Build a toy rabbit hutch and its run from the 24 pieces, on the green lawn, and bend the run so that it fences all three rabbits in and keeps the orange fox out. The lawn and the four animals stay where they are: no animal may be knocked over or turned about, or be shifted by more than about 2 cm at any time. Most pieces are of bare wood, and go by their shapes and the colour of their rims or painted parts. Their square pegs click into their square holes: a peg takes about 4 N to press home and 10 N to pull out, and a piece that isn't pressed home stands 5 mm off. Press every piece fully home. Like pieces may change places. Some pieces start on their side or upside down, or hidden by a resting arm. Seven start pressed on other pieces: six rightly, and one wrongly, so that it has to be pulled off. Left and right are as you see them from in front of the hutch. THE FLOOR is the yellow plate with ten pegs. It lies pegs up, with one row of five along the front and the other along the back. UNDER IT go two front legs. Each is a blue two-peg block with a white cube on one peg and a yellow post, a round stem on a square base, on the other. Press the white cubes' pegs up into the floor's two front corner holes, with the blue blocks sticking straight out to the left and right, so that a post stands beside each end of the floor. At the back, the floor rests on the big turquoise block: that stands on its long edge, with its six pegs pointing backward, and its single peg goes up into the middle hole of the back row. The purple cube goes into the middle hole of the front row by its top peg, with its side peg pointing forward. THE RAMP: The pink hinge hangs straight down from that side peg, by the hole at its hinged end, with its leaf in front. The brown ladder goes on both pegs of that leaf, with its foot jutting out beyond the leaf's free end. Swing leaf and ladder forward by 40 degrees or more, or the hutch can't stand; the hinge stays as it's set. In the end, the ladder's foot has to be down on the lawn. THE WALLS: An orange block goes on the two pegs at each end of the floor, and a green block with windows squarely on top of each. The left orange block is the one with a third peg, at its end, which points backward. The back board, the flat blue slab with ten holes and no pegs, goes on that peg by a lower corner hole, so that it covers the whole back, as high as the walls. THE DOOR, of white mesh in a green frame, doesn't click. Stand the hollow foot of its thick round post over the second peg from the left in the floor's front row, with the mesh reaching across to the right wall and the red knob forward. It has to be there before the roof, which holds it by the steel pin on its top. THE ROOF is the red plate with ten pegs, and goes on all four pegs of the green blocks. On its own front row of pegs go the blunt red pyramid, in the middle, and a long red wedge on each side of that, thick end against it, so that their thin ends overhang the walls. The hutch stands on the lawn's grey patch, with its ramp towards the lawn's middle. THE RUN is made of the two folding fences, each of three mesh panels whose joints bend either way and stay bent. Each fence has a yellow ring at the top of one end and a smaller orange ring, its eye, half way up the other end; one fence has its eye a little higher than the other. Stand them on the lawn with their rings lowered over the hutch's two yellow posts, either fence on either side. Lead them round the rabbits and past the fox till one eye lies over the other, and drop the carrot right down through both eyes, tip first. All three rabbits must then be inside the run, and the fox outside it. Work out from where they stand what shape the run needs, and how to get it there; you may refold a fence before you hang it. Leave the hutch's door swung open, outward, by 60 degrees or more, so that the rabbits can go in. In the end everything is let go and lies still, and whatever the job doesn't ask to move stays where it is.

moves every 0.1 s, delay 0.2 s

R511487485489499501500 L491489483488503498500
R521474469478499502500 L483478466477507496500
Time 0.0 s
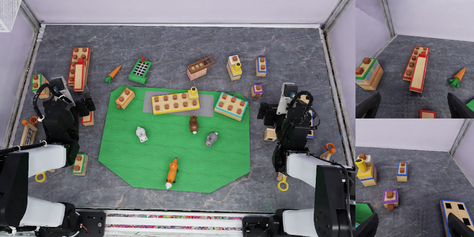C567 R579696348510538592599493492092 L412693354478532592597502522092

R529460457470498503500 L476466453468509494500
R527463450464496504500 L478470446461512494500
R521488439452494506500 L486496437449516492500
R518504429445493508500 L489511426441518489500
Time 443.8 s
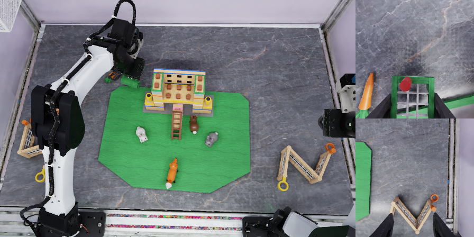C567 R599669316501591540600500498052 L456704374512594532594500465052

L457487456507506500490
L458494455507506500490
L462501461507504499490
L467506469507503499490
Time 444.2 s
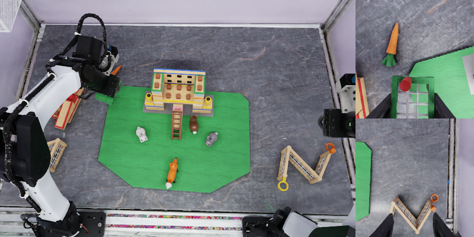C567 R599669316501591540600500498052 L438701355512594533593501464052

L479514484507503499490
L489520493506504499490
L497522501504504499490
L501520504503503499490
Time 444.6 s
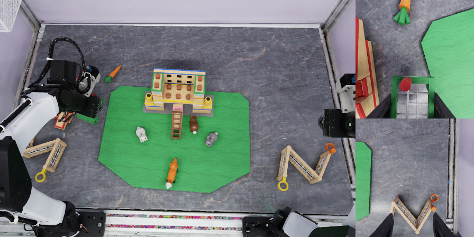C567 R599669316501591540600500498052 L427707343512593534593501464052

L502516507503502499490
L502518506
L502515505
L502510505
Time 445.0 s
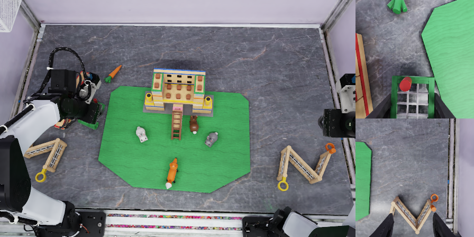C567 R599669316501591540600500498052 L427711343513592536592502462052

L501506506
L501505505
L501506504
L501506503
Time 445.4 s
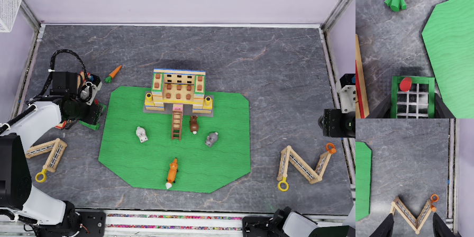C567 R599669316501591540600500498052 L427712343513592537592502462052

L501505503
L501502502
L501502502
L501502502
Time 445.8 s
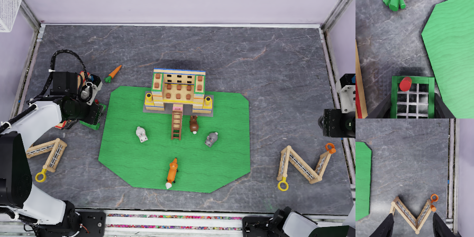C567 R599669316501591540600500498052 L427713343514592536592501461052

L501502502
L500502502
L500502501
L500502501
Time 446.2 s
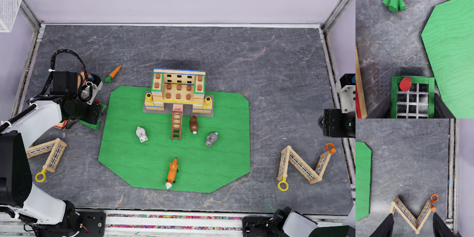C567 R599669316501591540600500498052 L428713344515592536592500461052

L500502501
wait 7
L500502500500500501522
L500502500500500501522
L500501500499500501520
L500498498
L500498498
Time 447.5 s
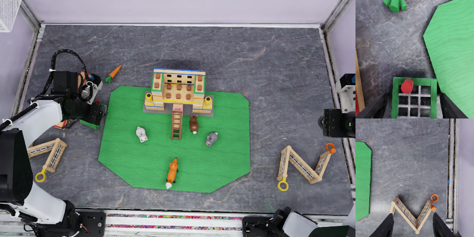C567 R599669316501591540600500498052 L427714345514592536592501461072

L500498498
L499489489496500500500
L499479481493500500500
L499469480492496499500
L499460483493493498500
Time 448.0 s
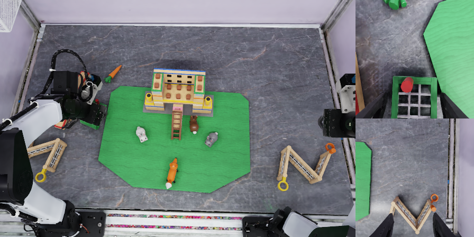C567 R599669316501591540600500498052 L427714342514594532592500462073

L499463488486471494493
L498472488478451491493
L498483490472433492488
L499494488467424494492
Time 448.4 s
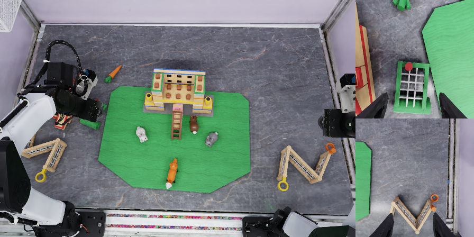C567 R599669316501591540600500498052 L427703342513595528596494474068

L500499491467424498487
L499497495470426502491
L498497499476434506489
L498497500479440508493
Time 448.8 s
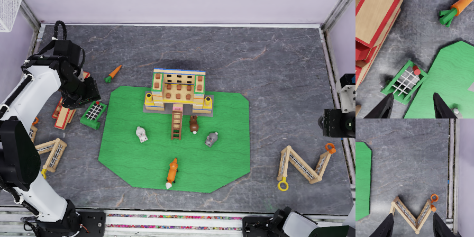C567 R599669316501591540600500498052 L429699347507600507587491548050

L499500502484452509492
L498501506488462509495
L497507498491474508500
L496512491492482507500
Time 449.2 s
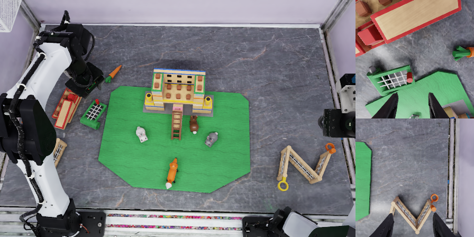C567 R599669316501591540600500498052 L430699354501600497554502584040

L495511486492489506500
L496508486493493505500
L496507487493496504500
L496505487494497503500
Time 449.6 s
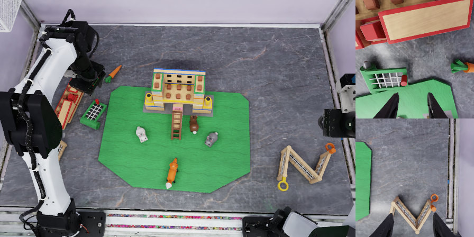C567 R599669316501591540600500498052 L430701355499600495542505590039

L496505487494498503500
L497505487494498503500
L497504488494499503500
L498503492496499502500
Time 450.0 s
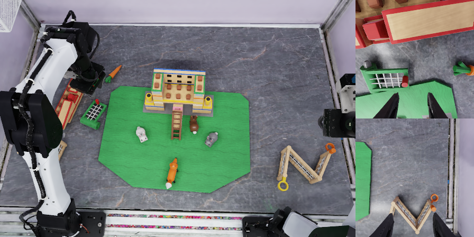C567 R599669316501591540600500498052 L430701354498600493540507591039

L499502495
L499501498
hold
hold
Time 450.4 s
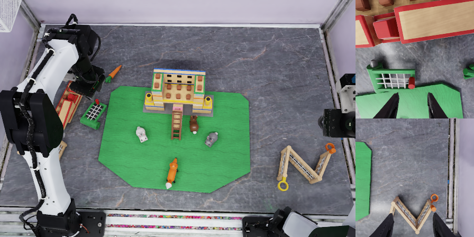C567 R599669316501591540600500498052 L429702352496599489539512591039

hold
L502502498
L503505495499500500500
L503513497
L502518503503500500500
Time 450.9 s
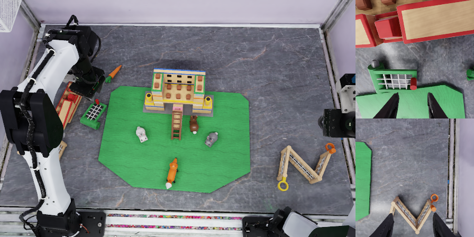C567 R599669316501591540600500498052 L429703351496599487539513591039

L501519504504499500500
L500517505504499500500
L500508509505500500500
L500502511506500500500
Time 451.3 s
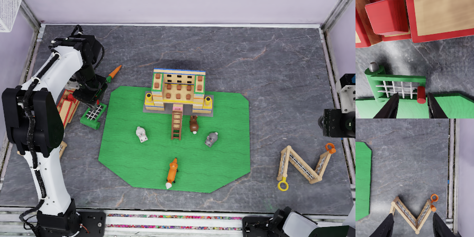C567 R599669316501591540600500498052 L429710347495598483539517590039

L500500510505500500500
L500499508504500500500
L501498507504500499500
L501498507503500499500
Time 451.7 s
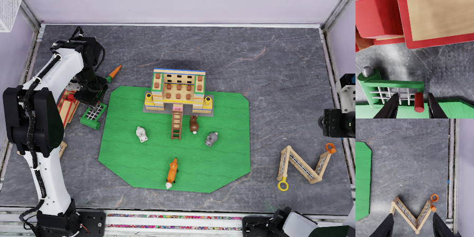C567 R599669316501591540600500498052 L429711348495599485539516591039

L501498506503500499500
L501498505
L501498505
L501498505
L501498504
L501498504
L501498504
L500498503
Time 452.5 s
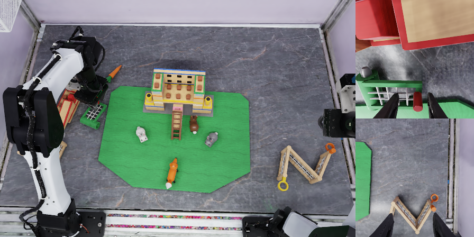C567 R599669316501591540600500498052 L429711349495599486539514591039

L500498502
L500498498
L501498496
L500498496
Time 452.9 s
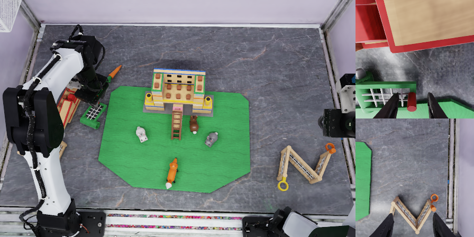C567 R599669316501591540600500498052 L429711351495599489539512591039

L500498496
L500498496498500500461
L500498496499500500461
L500498497499500501484
L500501497499500500490
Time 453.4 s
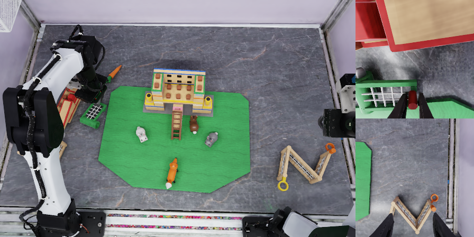C567 R599669316501591540600500498052 L430711351496599489539512591013

L500501498499500500490
L499501498499500500490
L500501498
L500501498
L500501498
L500501498
L500501498
L500501498
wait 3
L500490499
L501478499
L509465504510511504490
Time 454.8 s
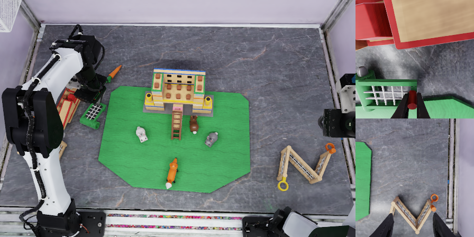C567 R599669316501591540600500498052 L430710350496599488539513591010

L518453512521522508490
L532441515533534514490
L542434522542541518490
L546434522546542519490
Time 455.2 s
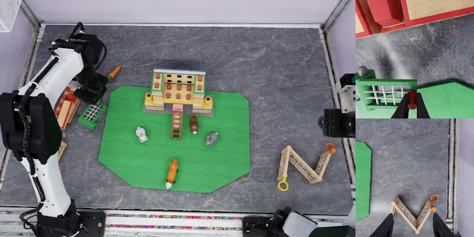C567 R599669316501591540600500498052 L433703347492600494549509587010

L546435522547540520490
L547435520548535520490
L550431519550532519490
L555426518553528517490
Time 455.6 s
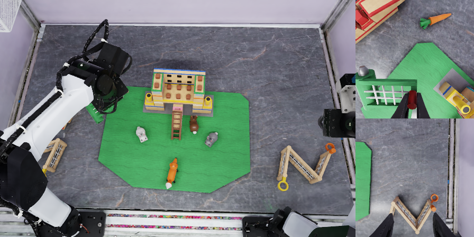C567 R599669316501591540600500498052 L451685342487590541586490550010

L558420516556525515490
L563414512560520510490
L566408507562516506490
L566404499563511498490
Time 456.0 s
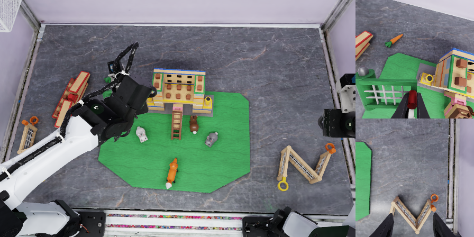C567 R599669316501591540600500498052 L470672339498563578599491510010

L565400492563506490490
L565422485557503484490
L571447477552502481490
L572497476539502488490
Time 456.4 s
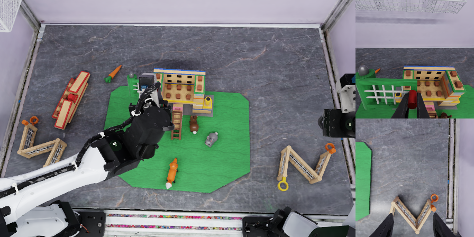C567 R599669316501591540600500498052 L489657336514523596599494488010

L571538475530502494490
L554553478522501497490
L537558483516500499490
L516539492512498496490
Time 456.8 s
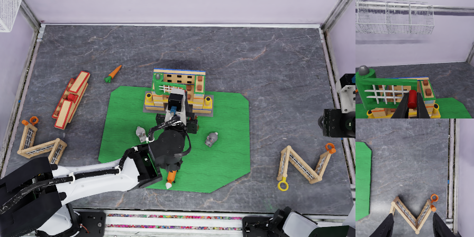C567 R599669316501591540600500498052 L508666332520503598598500480010

L499509503510497491490
L493480512510497485490
L491478517509497484490
L493485515506497488490
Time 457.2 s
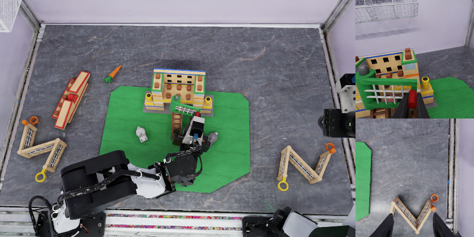C567 R599669316501591540600500498052 L513683329522501598597510478010

L498489509505499491490
L503487504505501491490
L504486503505501491490
L503487503505501492490
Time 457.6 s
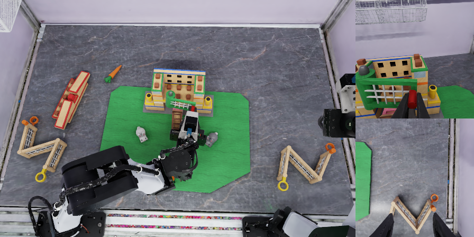C567 R599669316501591540600500498052 L510682332518498598598506482010

L503488503505500492490
L503488503504500493490
L501488502503500494490
L500490501503500495490
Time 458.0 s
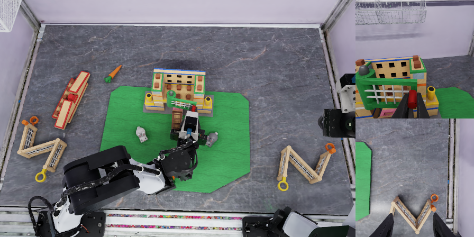C567 R599669316501591540600500498052 L511681332519495598598503482010

L499493501502500497490
L500496500
hold
hold
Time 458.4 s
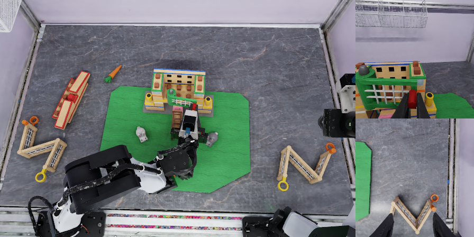C567 R599669316501591540600500498052 L511679333518492598598499482010

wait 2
L500502501499500500490
L498503503498499500490
L497503504497499500490
L496504505497499499490
L496502510497499499490
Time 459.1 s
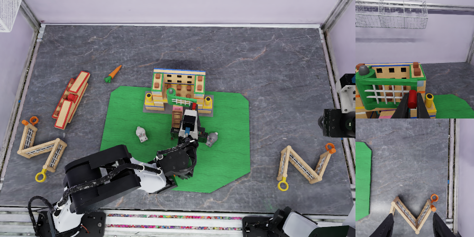C567 R599669316501591540600500498052 L511679333518493598598499482010

L495500515
L494499519
L493499520
L496499513
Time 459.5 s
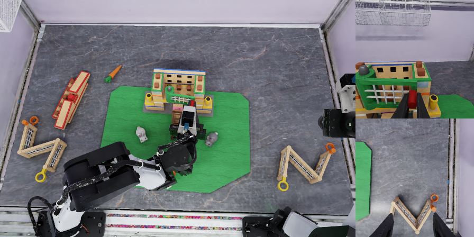C567 R599669316501591540600500498052 L509680338516494599599498484010

L500499505
L502499500
L502499499
L502498499
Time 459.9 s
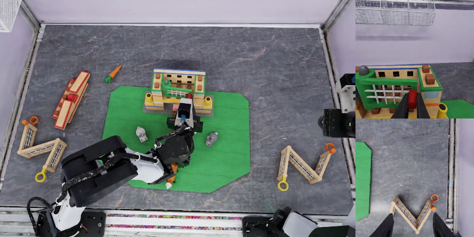C567 R599669316501591540600500498052 L508680341516494599599498484011

L501498499
L501498499
L500497499
L500496499
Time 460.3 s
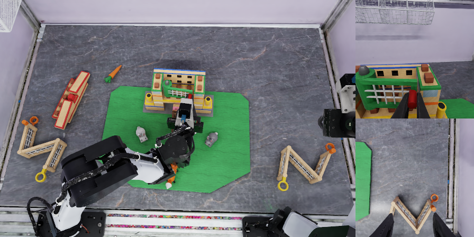C567 R599669316501591540600500498052 L508681341517496598599499483011

L500495499
L500495499
L500495500
L499496500
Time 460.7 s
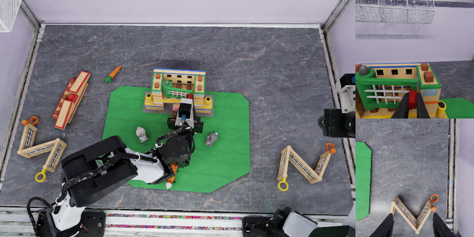C567 R599669316501591541600500498052 L508681341517496598599498483011

L499498500
hold
hold
hold
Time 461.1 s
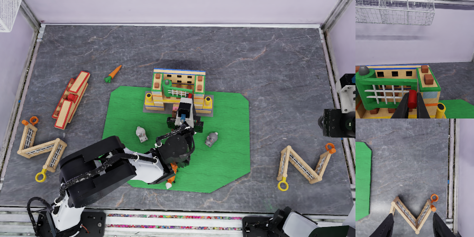C567 R599669316501591541600500498052 L508680341517495598599497483011

L500503499
L501506499
L500508499
L500510500
L500510500
L500511500
L500512500
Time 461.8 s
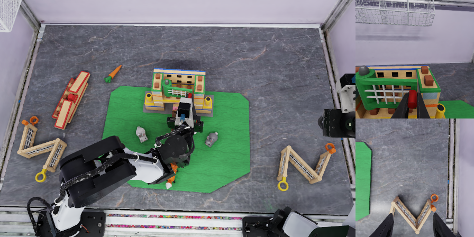C567 R599669316501591541600500498052 L508679341517495598599497483011

L500512500
L500513500
L500512500
L500508500
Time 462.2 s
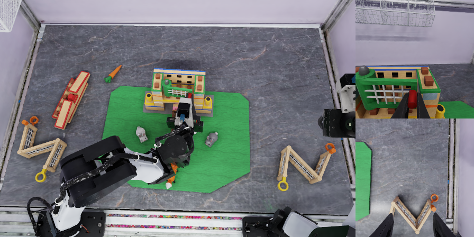C567 R599669316501591541600500498052 L508680341517494598598496483011

L500503500
hold
hold
hold
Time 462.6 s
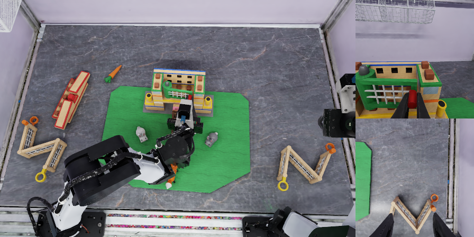C567 R599669316501591541600500498052 L508682341517495598599497483011

hold
hold
L501499499
L502498498500501500490
L502499498
L501500499
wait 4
L501503499
L501506499
L501509499
L501511499
L501508499
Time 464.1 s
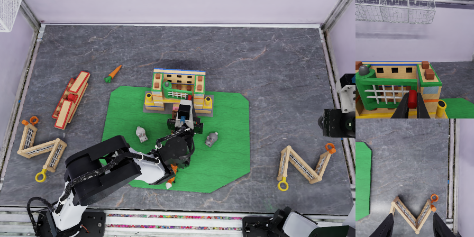C567 R599669316501591541600500498052 L508683341516495599599497484011

L501504499
L501501499
L501501499
L501502499
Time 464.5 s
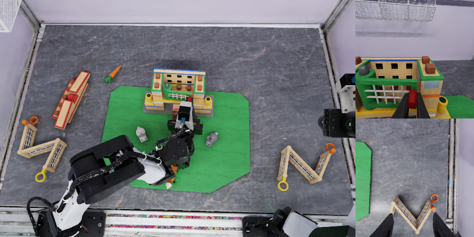C567 R599669316501591541600500498052 L508685341516495599599497484011

L501502499
L501502499
L501501499
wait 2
L501501499499501501521
L501501499499501501521
L501501499499500501517
hold
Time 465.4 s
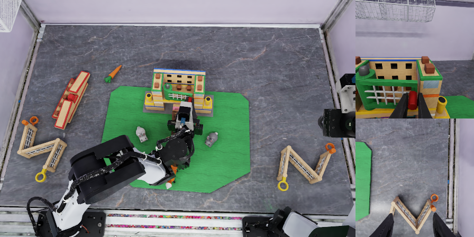C567 R599669316501591541600500498052 L508685341517495598598497483022

L498501501
L498501501
L496492493
L495484484
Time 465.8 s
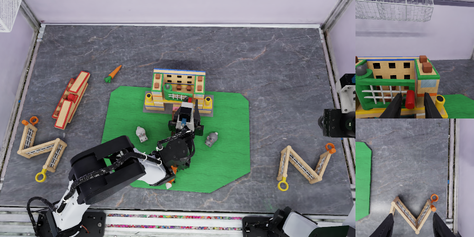C567 R599669316501591541600500498052 L509685340518495598598498482030

L493475480500499501500
L494466481500499501500
L479470491496498511500
L466480499492498522500
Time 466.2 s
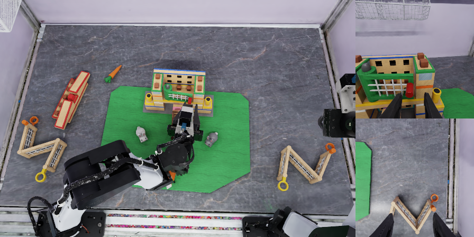C567 R599669316501591541600500498052 L509681335520497598598499480030

L444498503485500532506
L429513506479501538506
L420525505474503536507
L422530501472505531500
